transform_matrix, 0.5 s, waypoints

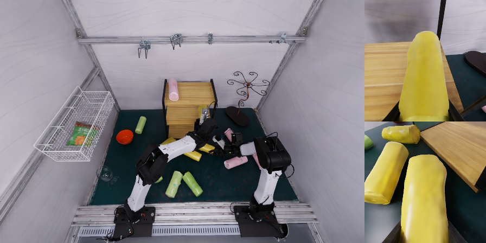R 365 -132 25, 27 85 -46, 89 -40 -23, 47. L 459 -66 220, 95 -9 -30, -10 -100 -1, 40. Camera -133 60 892, 65 0 -76, -1 -100 -1
right matrix: 0.377 0.887 0.266 0.365 0.348 -0.402 0.847 -0.132 0.858 -0.227 -0.460 0.025; gripper: 0.047
left matrix: 0.301 -0.095 0.949 0.459 -0.037 -0.995 -0.088 -0.066 0.953 -0.009 -0.303 0.220; gripper: 0.040

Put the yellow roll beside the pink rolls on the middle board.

right matrix: 0.377 0.887 0.269 0.369 0.353 -0.405 0.843 -0.134 0.857 -0.223 -0.465 0.034; gripper: 0.003
left matrix: 0.295 -0.104 0.950 0.488 -0.030 -0.995 -0.099 -0.069 0.955 0.001 -0.297 0.206; gripper: 0.061
